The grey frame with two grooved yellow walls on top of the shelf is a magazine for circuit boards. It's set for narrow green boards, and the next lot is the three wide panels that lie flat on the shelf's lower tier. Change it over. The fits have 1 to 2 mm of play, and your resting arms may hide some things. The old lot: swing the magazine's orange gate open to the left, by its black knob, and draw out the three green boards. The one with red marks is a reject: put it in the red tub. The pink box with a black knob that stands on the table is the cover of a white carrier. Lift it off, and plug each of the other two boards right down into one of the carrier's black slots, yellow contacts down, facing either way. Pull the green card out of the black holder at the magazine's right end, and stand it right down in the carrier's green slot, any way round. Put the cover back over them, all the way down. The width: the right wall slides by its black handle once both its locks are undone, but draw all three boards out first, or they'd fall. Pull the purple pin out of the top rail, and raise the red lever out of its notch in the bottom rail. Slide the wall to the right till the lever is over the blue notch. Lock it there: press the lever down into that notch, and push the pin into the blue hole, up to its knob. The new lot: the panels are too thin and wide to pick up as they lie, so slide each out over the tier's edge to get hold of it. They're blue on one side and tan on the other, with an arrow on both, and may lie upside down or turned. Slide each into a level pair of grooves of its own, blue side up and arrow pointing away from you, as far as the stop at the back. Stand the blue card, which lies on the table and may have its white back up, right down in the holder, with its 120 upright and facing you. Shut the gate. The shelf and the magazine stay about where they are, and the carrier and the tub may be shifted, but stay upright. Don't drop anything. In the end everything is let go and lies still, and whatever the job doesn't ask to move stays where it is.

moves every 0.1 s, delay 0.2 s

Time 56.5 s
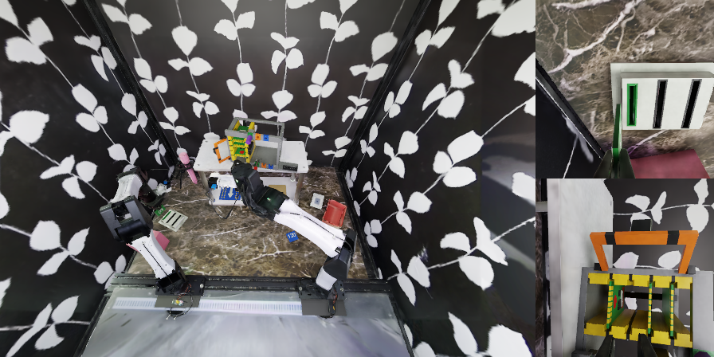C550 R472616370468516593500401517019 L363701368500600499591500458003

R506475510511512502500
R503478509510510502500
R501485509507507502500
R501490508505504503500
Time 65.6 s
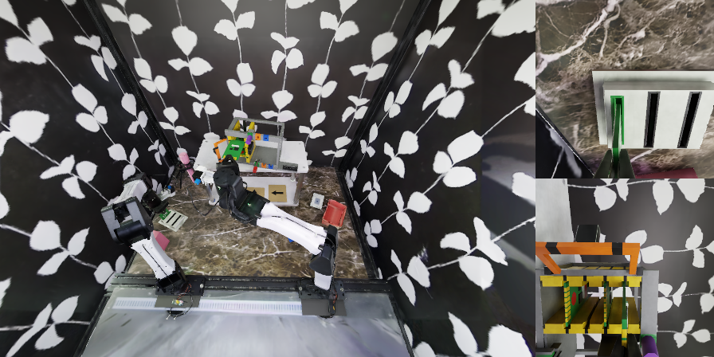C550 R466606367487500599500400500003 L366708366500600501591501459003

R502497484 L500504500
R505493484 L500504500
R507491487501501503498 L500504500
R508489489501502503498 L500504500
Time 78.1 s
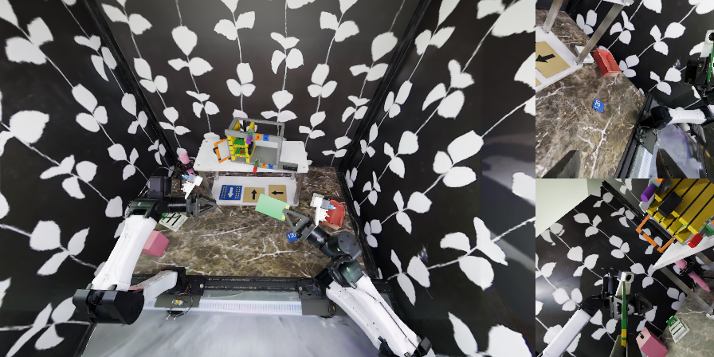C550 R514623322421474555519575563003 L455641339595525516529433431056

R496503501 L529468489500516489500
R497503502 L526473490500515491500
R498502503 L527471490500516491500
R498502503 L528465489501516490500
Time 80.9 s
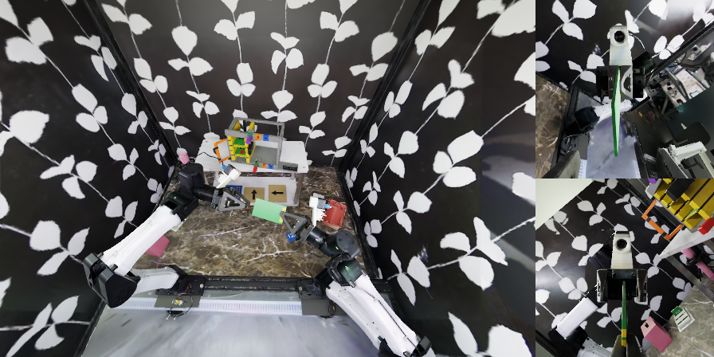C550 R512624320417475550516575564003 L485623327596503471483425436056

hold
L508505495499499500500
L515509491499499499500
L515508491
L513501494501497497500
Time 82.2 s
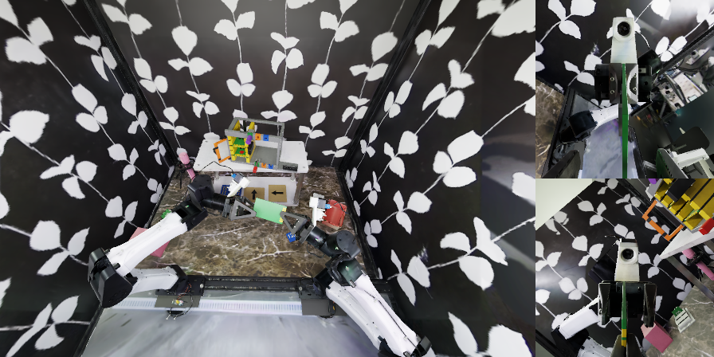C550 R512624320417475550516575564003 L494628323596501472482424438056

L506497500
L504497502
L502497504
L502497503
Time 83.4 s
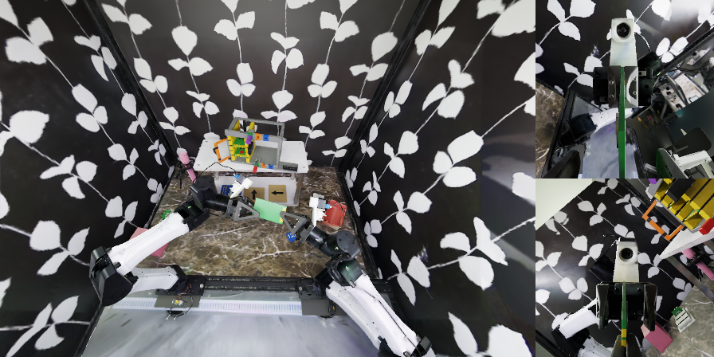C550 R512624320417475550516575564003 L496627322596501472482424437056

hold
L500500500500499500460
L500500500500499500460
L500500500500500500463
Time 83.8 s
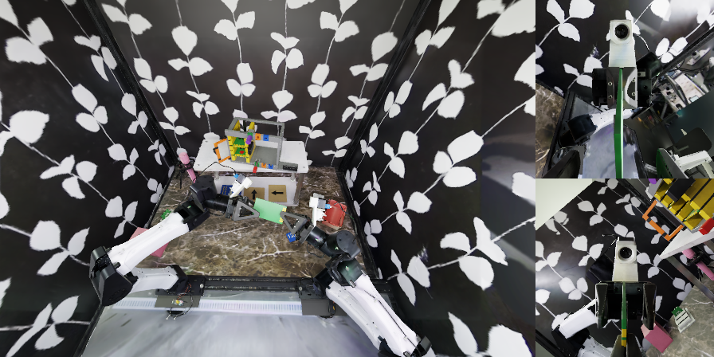C550 R512624320417475550516575564003 L496627322596500473482425437047

L499500499500500500483
hold
hold
hold
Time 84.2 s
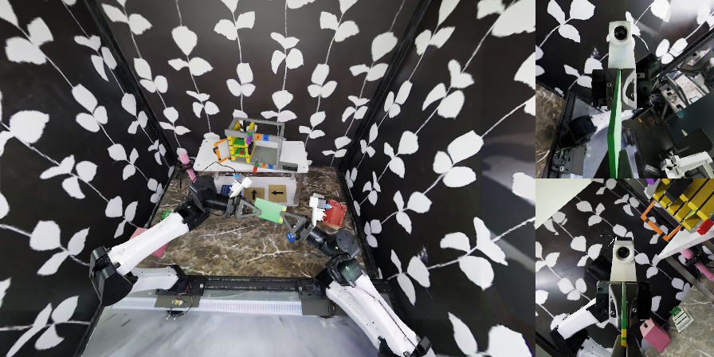C550 R512624321417476551517575564003 L496627322596500473482425437003

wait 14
R500500500500501500517
R500500500500501500517
R501500501500501500513
R500502501
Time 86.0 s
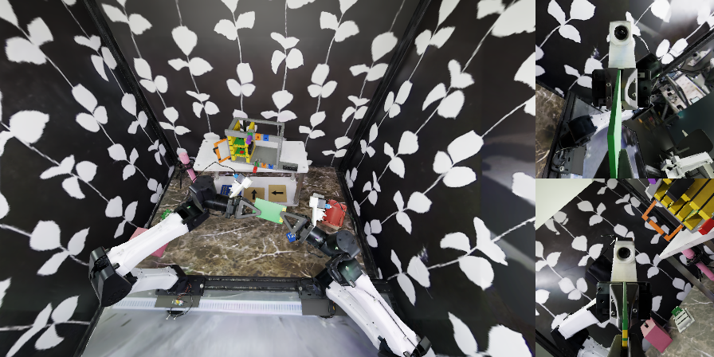C550 R512624320417475550516575564012 L496627322596500473483425437002

R500503501
R500503501
R500503501
R500504501
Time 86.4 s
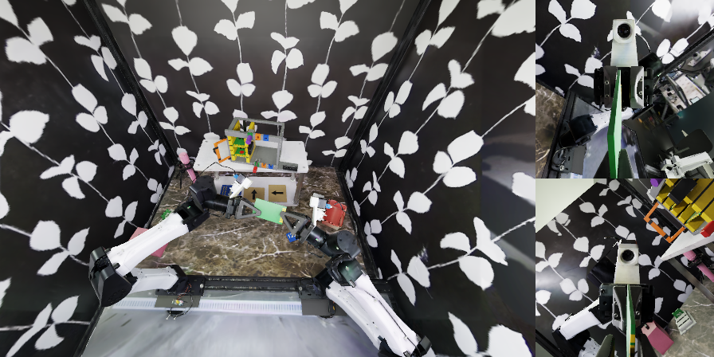C550 R512623320418474550516575565019 L496627322596501473483424437002

R509507495 L494500502
R518510490 L487500503
R523511496498505499500 L482510502498501504498
R519516504496509499500 L480519501496500508498
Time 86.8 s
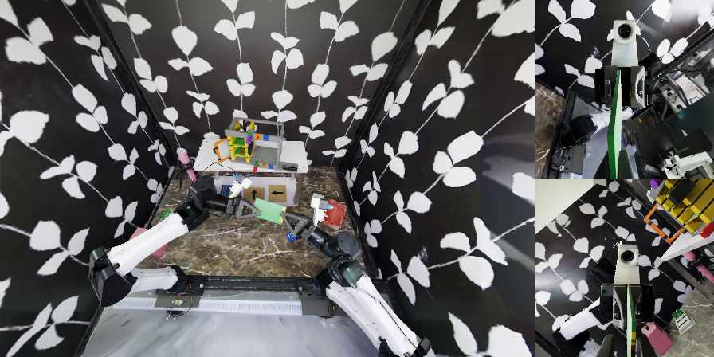C550 R514622319419473552517574565019 L496627322596500473483424437002

R505516520494512499500 L482528498495500512498
R496512532494517500500 L484533495495500513498
R485508542495520501500 L481536494495500516498
R480503548496524501500 L476537494496499517498
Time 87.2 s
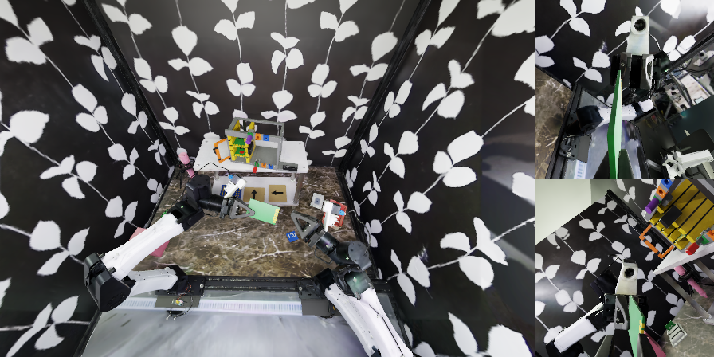C550 R520621319425470559521573564019 L490632323597507475489422438002

R490499539499522501500 L480526495498500513498
R493493537501522502500 L479522495499499512498
R493485534502521504500 L478521495501499513498
R488485531502518504500 L477519497501498513498
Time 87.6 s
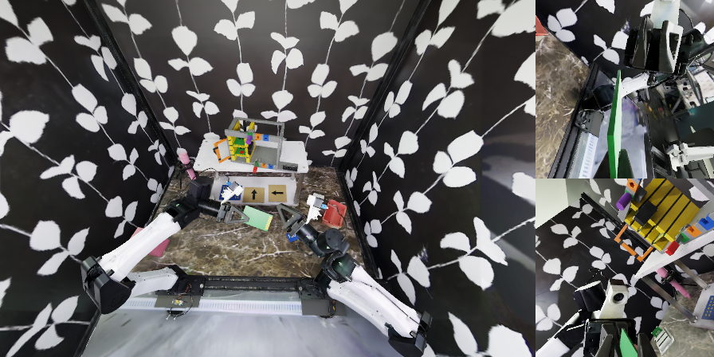C550 R511626330432478570532577555019 L485642323595520476502419441002

R482493526501513501500 L472522499501498515498
R484497521500510499500 L468528500500498518498
R488495514501507500500 L472526500499499516498
R485496513501505499500 L470528500499499518498
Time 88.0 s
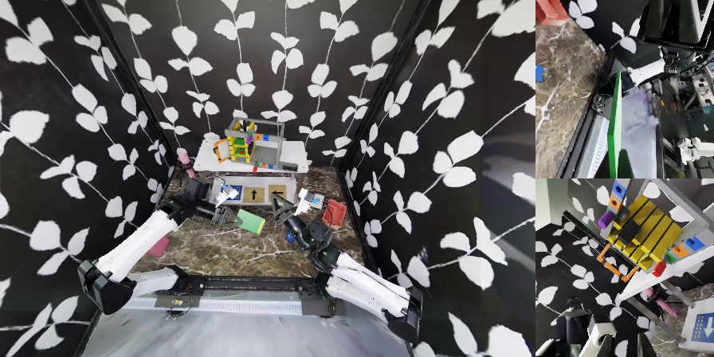C550 R505625339443480580540578548019 L477648323592533480514422440002

R482501513500504498500 L467528501500499519498
R482502512500502497500 L469523503500499517498
R489499507509505485500 L466524504500499517498
R496497503519507473500 L464524505499499518498
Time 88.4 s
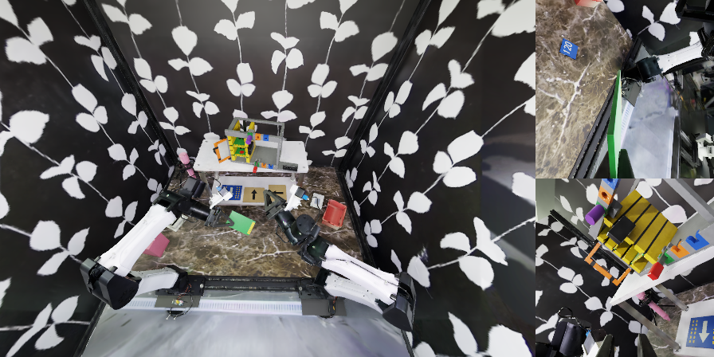C550 R499627344447483583545577544019 L468656326586548484530426439002

R499495500523507469500 L466522505499499517498
R499497501526508464500 L464521505499499517498
R499498501527509460500 L462521505499499518498
R499499500527509461500 L462520506498498517498
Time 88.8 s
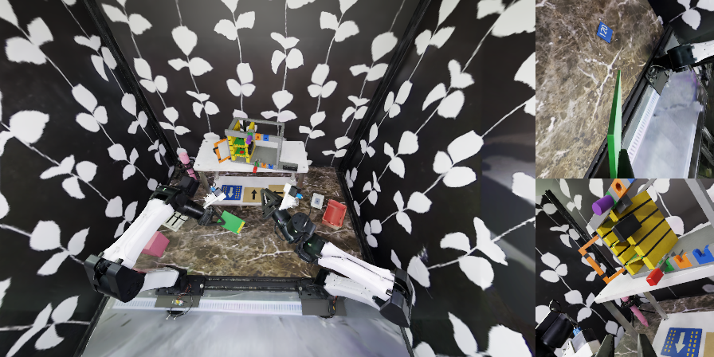C550 R498627345448484584564558551019 L458663330577562488544434439002

R499499501527509460500 L461519507498498518498
R498499500528509459500 L460519508497498518498
R498499500528509459500 L459518508497498518498
R498499500528509459500 L458517509497498517498
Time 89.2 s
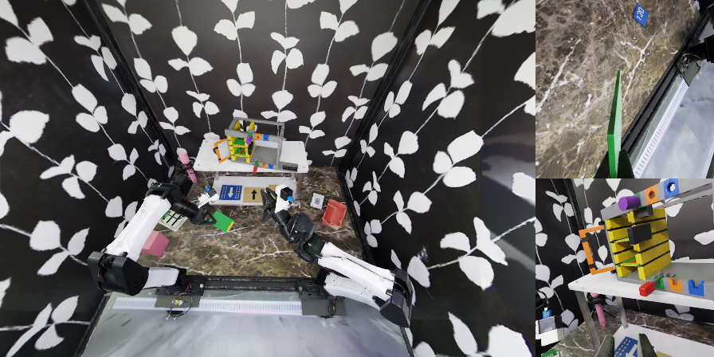C550 R498627345448484584583516554019 L447669334566575493557444439002

R498499500528509459500 L457516508497498517498
R498500500527509459500 L456515509497497517498
R498500500520506470500 L469510504496499513498
R498499500520506471500 L468509504496498512498
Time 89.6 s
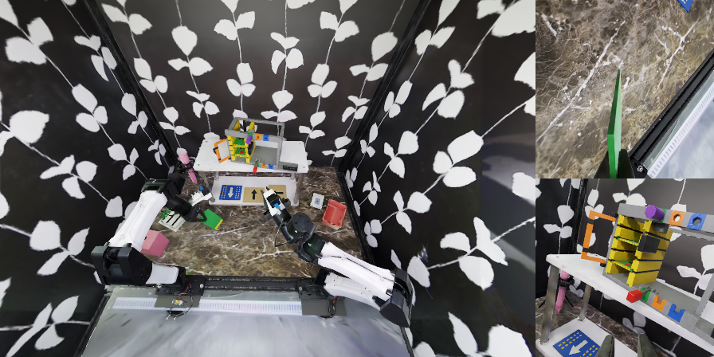C550 R498626345448484584584469545019 L434674339553585497568456441002

R498500501521506469500 L465509506496498513498
R498500501524507465500 L457511509496496515498
R498500500519506472500 L467509505495497512498
R498500501520506471500 L467508506496497512498
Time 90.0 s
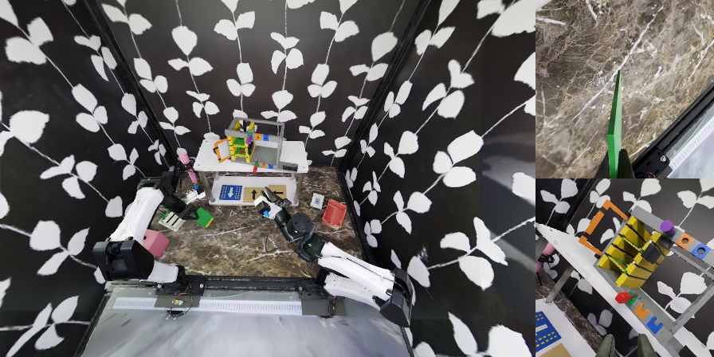C550 R498626345448484584571436531019 L423678343541591499575466444002

R498500501521506469500 L464507509497497512498
R498500500523507465500 L457508513497496514498
R498500500519506472500 L466507510497497511498
R490499510512507479500 L466507509497497511498
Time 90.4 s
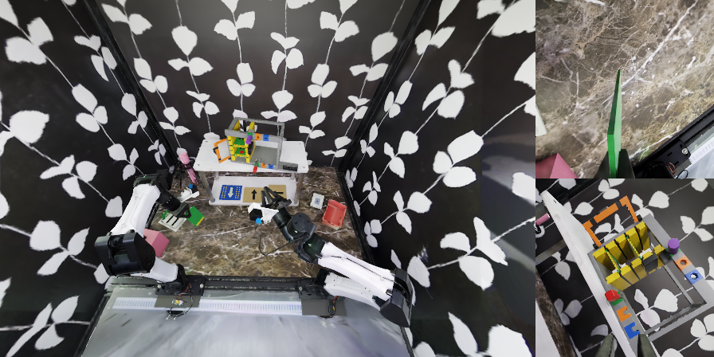C550 R498626345449483584548413513019 L412680347529596500581475447002

R483499519505509485500 L463506510497497512498
R478498526501511489500 L456507513497496514498
R484499520500509493500 L465506510497497511498
R487501521499510494500 L465506511498497510498
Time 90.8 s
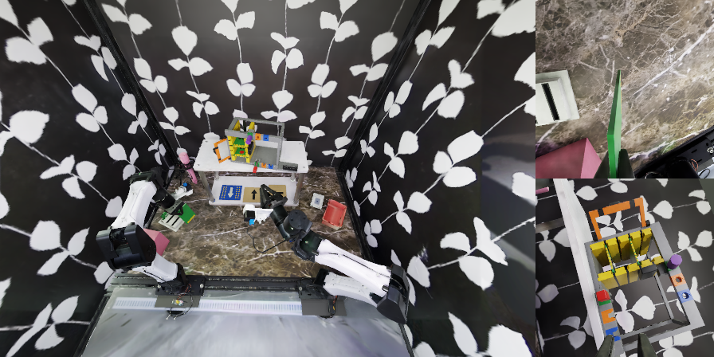C550 R495625349451485586528404500019 L402682351517598501585485450002

R486500523499512494500 L463504513499497510498
R480501528498513492500 L457504517499496511498
R485505521498510493500 L467504513498497509498
R484506523498511492500 L478510507497497505498
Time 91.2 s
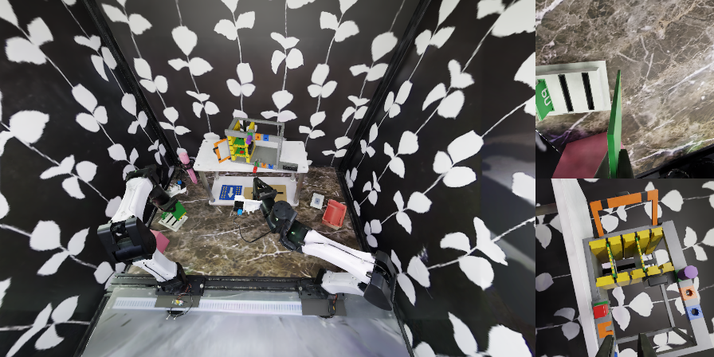C550 R489624356460489591521402497019 L391684356507600502588495453002

R481505527497513491500 L486515502496498502498
R478504528497513491500 L489516500496497501498
R480509529496514489500 L492515498496498500498
R485512526496513489500 L496512496495498499498
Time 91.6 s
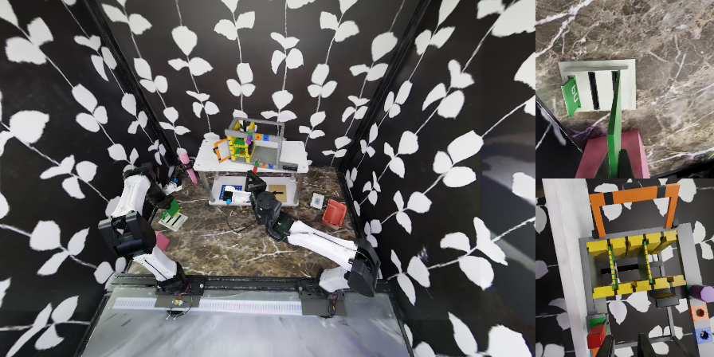C550 R483623364470493595514401497019 L384685360500600503589501455002

R487511524496512490500 L498508495496499499498
R489512521496511490500 L499508495495498499498
R493513515497508492500 L499507495495498499498
R495511513498505495500 L499507494495498499498
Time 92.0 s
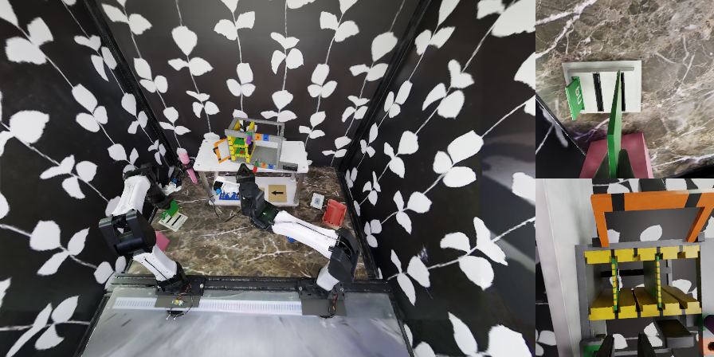C550 R477623372481497598506400498019 L382687360500600503589502455002

R496510512498503496500 L499506494496499499498
R495508513 L500503494497499499498
R495507514499501499500 L501501495
R495508514 L502501496
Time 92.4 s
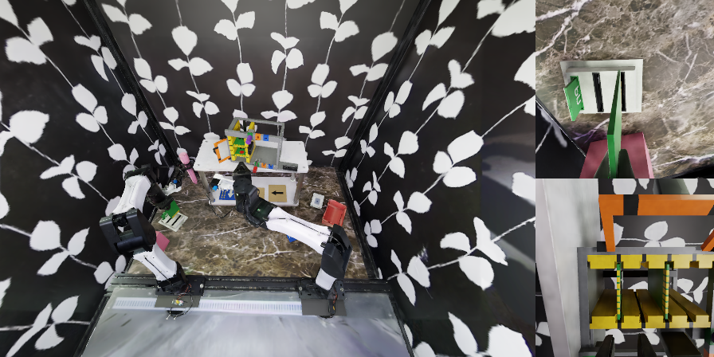C550 R475624375486499599501400499019 L382689360500600501590501456002

R495508515 L501501497
R495508515
R495508511
R496509509
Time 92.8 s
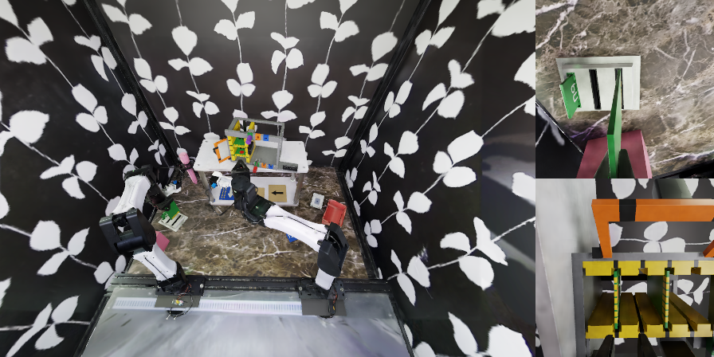C550 R474623377487499599502400499019 L382689359500600499590499456002

R496509507
R496509507
R496509507
R496510507
R496509506
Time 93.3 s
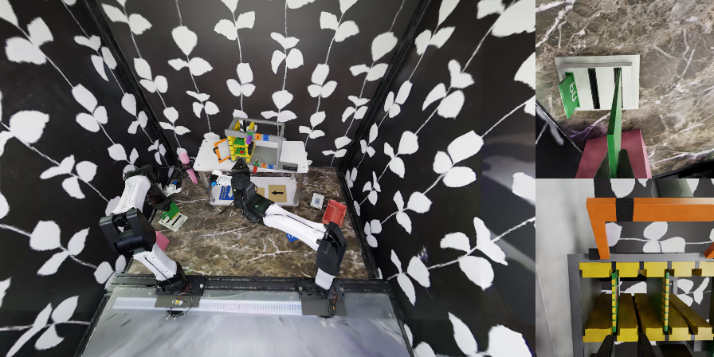C550 R474623378488499599502400499019 L382689359500600499590499456002

R497506503
R498502501
hold
hold
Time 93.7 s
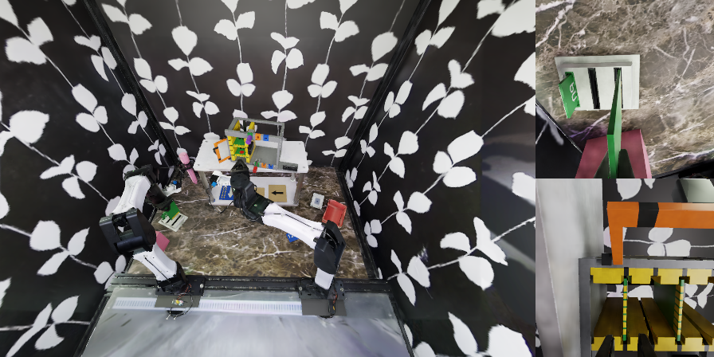C550 R473626380487500599500400500019 L382689359500600499590499456002

hold
hold
R500499504 L499503498
R500499508 L498506496
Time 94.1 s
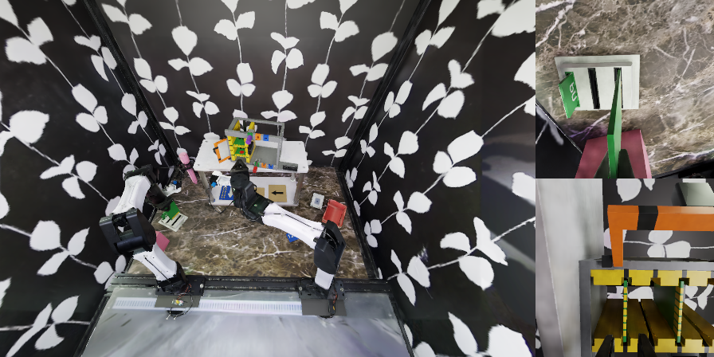C550 R473626380487500599500400500019 L382689359500600499590499456002

R499499510 L497507495
R498500507 L496503499503500501498
R497501506 L497501503505500502498
R497501506 L498500506505501502498
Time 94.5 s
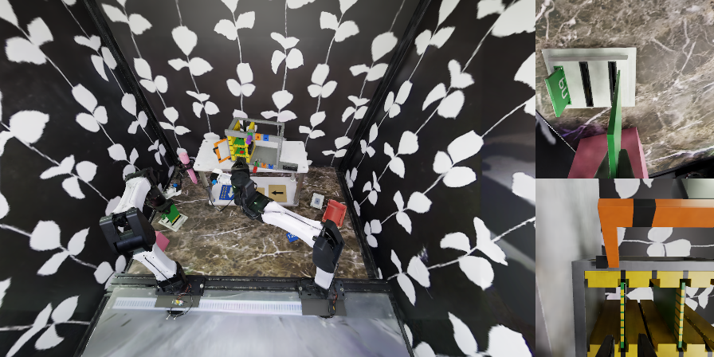C550 R473625382487500599501400500019 L382692356502600495590496457002

R497500508 L498500506505501502498
R498501508 L498499506505501502498
R498501505 L498498505505501502498
R498501502 L498496505505501502498
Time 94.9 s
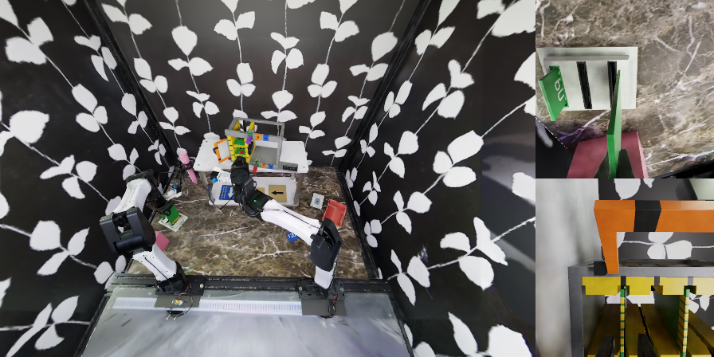C550 R473625384487500599501400500019 L381695356502600495591496458002

L498493506505501502498
L498492505505501502498
L498492505505501502498
L498492505505501502498
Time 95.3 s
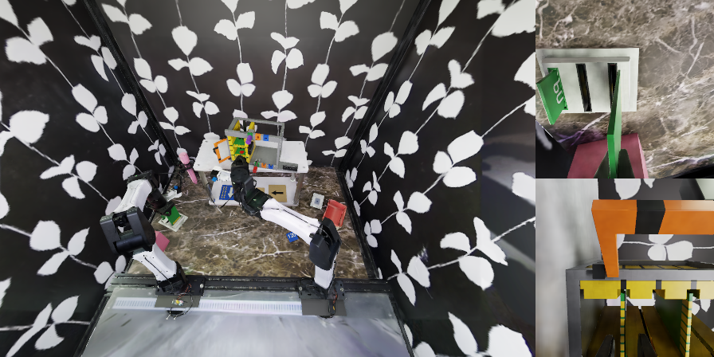C550 R473625385487500599501400500019 L381696356502600495591496458002

L499493504504501501498
L499495503503501501498
L500497502
hold
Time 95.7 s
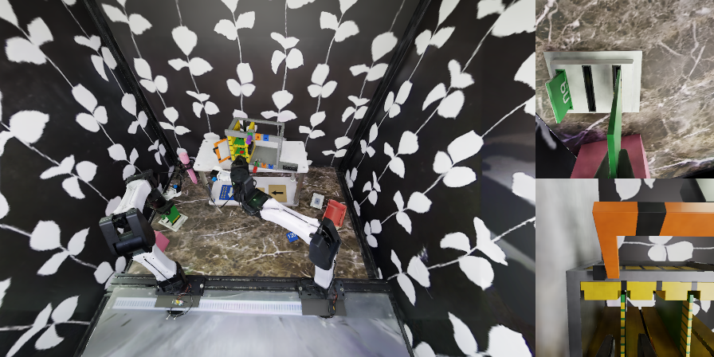C550 R473625385487500599501400500019 L381694357501600499591499458002

hold
hold
R499500504 L500501500
R499500508 L500503501
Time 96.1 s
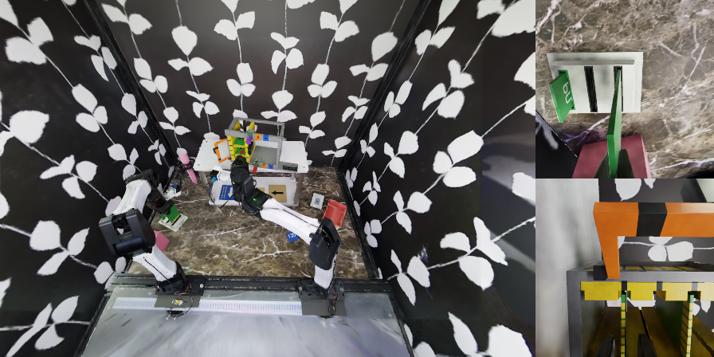C550 R473625385487500599501400500019 L381694357500600499591499457002

R498500511 L500504501
R499501513 L501506500
R499501513 L501506499
R499501513 L501505498
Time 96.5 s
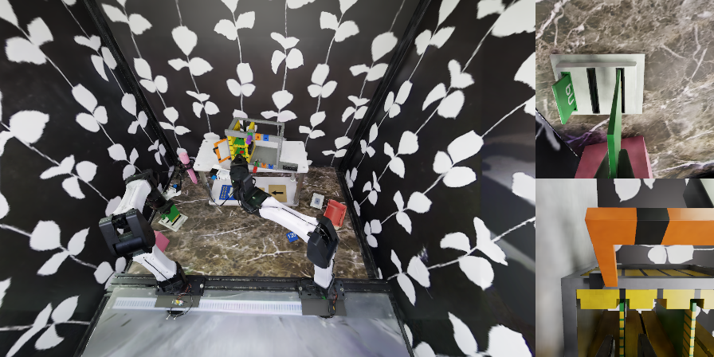C550 R472625388487500599501400500019 L381694358500600500590500457002

R500501509 L501504499
R500501504 L501503498
R500501501500500500481 L501503498
R500500500500500500481 L501503498
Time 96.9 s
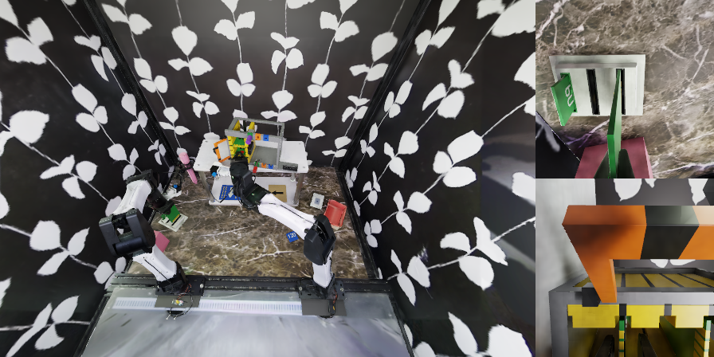C550 R472625391487500599501400500019 L381695358500600501590500457002

R500500500500500500495 L501502498
L501502499
hold
hold
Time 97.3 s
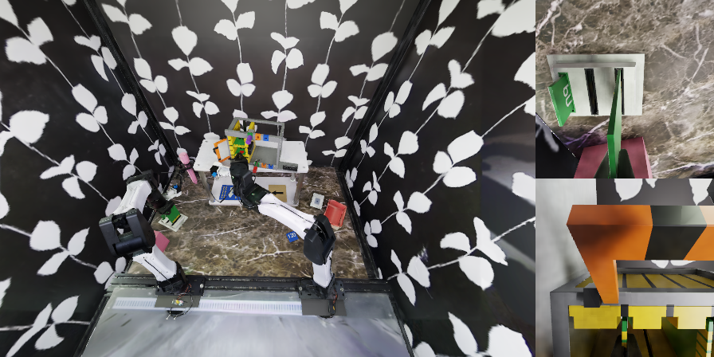C550 R472625391487500599501400500003 L381695357500600500590500457002

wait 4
R500500495
R499500490
R498500481
R498501473
R496501462
R495501456
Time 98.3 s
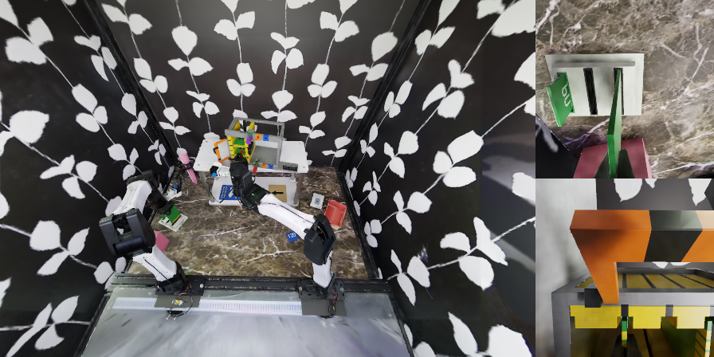C550 R471625390487500599501400500003 L381695357500600500590500457002

R495501454
R495501454
R496501455
R496501455
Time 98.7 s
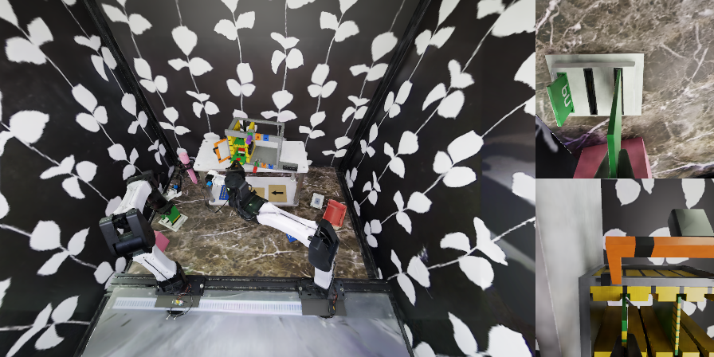C550 R469625378488500599500400500003 L381695357500600500590500457002

R504503455498501497498
R513504455497503493498
R529503462495504490498
R545498471495506489498
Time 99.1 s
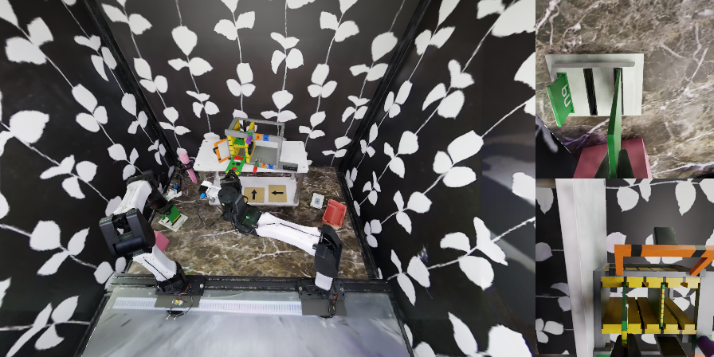C550 R466626365487501599499400500003 L381695357500600500590500457002

R553495479495507490498
R555497481495506491498
R552504481494505490498
R549510482493504489498
